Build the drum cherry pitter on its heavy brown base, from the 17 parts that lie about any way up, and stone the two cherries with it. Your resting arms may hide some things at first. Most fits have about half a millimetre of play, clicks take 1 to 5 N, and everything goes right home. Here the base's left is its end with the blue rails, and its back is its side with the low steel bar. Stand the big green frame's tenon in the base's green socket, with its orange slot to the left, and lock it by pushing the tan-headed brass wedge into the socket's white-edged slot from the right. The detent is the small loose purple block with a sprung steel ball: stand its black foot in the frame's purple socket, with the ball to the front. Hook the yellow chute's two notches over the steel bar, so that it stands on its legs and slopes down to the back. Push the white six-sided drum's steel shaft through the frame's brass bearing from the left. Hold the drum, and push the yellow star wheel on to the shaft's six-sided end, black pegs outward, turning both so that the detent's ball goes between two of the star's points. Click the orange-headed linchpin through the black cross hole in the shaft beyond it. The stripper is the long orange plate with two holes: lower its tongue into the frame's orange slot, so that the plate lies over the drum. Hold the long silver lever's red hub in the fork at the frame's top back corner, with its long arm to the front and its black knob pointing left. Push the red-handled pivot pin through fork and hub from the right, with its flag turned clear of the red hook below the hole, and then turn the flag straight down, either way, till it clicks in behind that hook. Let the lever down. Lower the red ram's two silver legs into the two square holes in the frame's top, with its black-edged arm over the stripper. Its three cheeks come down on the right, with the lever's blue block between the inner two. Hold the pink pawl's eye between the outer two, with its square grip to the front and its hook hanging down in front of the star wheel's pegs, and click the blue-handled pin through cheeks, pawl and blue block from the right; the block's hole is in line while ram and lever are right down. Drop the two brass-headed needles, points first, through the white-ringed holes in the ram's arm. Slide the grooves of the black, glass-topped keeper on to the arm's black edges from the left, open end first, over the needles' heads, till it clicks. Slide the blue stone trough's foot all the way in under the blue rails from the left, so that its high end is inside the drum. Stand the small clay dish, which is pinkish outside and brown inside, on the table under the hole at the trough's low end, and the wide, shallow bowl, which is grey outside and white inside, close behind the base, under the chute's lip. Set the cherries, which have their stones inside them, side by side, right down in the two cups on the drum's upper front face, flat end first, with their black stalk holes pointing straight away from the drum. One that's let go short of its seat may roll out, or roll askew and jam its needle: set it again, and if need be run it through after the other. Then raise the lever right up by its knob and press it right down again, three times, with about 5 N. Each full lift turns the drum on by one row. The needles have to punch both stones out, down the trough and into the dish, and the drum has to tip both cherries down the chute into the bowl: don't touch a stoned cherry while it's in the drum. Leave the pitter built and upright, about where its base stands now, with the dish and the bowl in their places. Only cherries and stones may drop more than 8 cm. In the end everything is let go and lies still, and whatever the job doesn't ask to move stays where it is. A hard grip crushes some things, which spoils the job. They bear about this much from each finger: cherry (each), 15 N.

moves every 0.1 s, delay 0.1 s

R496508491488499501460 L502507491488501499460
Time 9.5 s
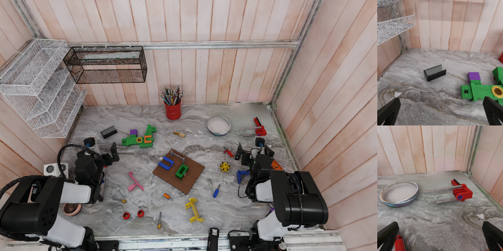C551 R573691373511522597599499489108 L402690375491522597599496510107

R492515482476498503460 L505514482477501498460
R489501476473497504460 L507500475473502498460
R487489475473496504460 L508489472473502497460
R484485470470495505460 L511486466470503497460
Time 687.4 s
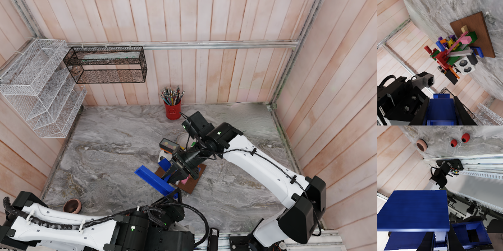C551 R484651317423553464563559450013 L490657309525547585428567484029

L500500500500499500485
L500500500500499500485
hold
hold
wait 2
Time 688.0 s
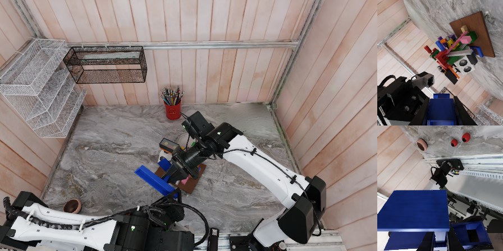C551 R484651317423552464563559450013 L490656309525547585427567484029

hold
hold
hold
R502500498500500500516
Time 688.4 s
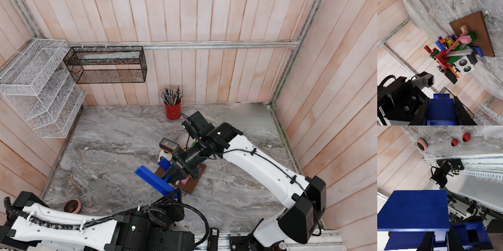C551 R484651317423552464563559450013 L490656309524547585427567483029

R503499496500499500516
R512493498499498499514
R521490500499497499500
R530490509501498498500 L499500500499501501490
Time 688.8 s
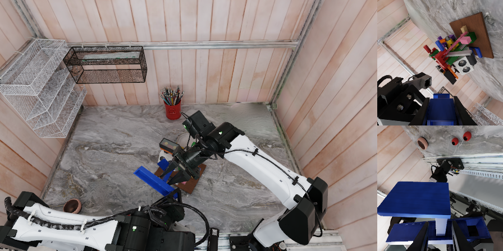C551 R486648316422551463563562453028 L490657309524547585429568482029

R535496516503501497500 L496500500498500501490
R542518522513507496500 L485500503491491496490
R547538526523512496500 L473498506485482491490
R553554521529518495477 L462496513479471483490
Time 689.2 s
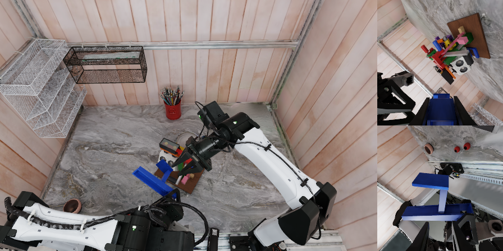C551 R498648322420554475560567455028 L487657310520552583433569473029

R553555521534521495477 L455497517475464478490
R547556524536524494490 L452503520475460476490
R542558529536526494505 L452505521475458474490
R532560532534525495505 L456507522477457472490
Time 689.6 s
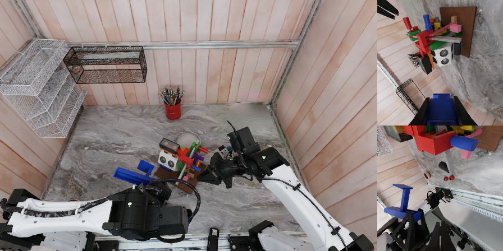C551 R514665322420559510554578468000 L475657318502567574467570437029

R525558534532525497505 L460507523479457470490
R514554537524517499505 L464510525481456470490
R507551538516511500505 L468512526482456471490
R501545541510507501500 L472514528484455471490
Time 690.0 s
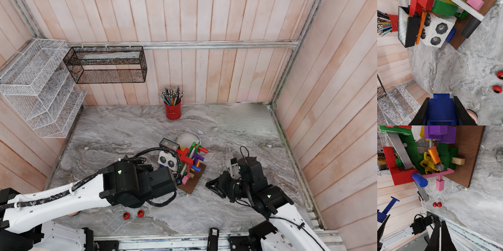C551 R520685326425555535551583479001 L460661329488581557522559422029

R500545540508505501500 L477515530486455471490
R497538537508504501500 L481518532488454472490
R495532535509502501500 L484521535488453473490
R495526532508502501500 L486524537489452474490
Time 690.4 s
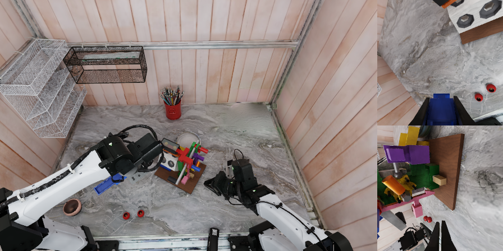C551 R519702334427558536552582475001 L448667340484591539572538442029

R496525529506503501500 L488525538490451475490
R493520523504503500500 L489526539491451476490
R490516519502504500500 L491527540492450477490
R489511513501503499500 L492529540492449478490
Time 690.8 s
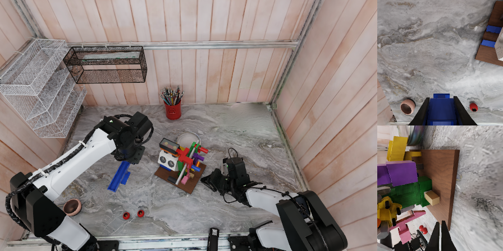C551 R517709341427558537552582476001 L440676353486597521598517487029

R488508510500502499500 L494530540492448479490
R494504509500503499500 L496531540492448481490
R499504507500504499500 L497531540491448482490
R503505505499504499500 L499531537491451483490
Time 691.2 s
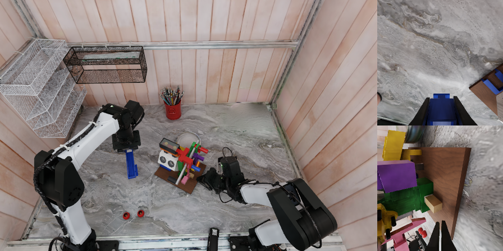C551 R513710342426557536552582477001 L435687368494600508592502540029

R503506503499504499500 L500530535491454485490
R503506503499504499500 L501527528490459487490
R503506503499504499500 L503524525491464488490
R503507503499504499500 L505521519492470490490
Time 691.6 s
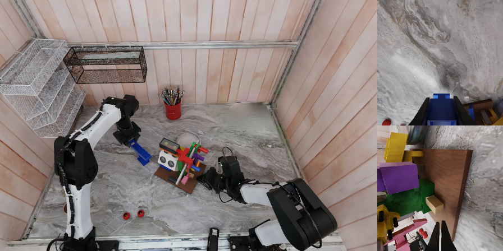C551 R513709343426557537552582477001 L434697381504600502565496576029

R504507502498504499500 L505519516492474491490
R504508502498504498500 L510512505494483493490
R504508502498503498500 L515506496496490495490
R504508502498503498500 L517501487496497497490
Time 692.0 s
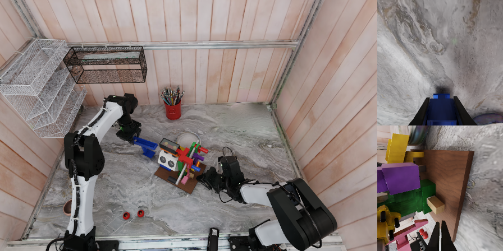C551 R513709343426557537552582477001 L434702386509600500546496589029

R504508501498503498500 L518499485497500497490
R504508501498503498500 L517497488498502497490
R504508501498503498500 L514495490499503497490
R504508501498503498500 L509491494500502497490
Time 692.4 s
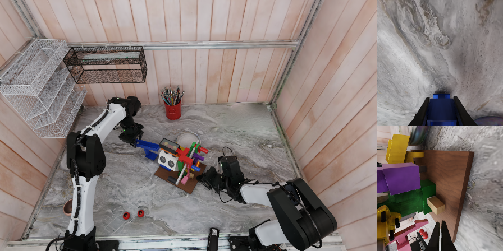C551 R513709343426556537552582477001 L438704384509600497545499590029

R504508501498503498500 L507491495500502497490
R503508501498503498500 L506491495500502497490
R503506501498503499500 L506491495500503497490
R502504500 L506491495500503497490
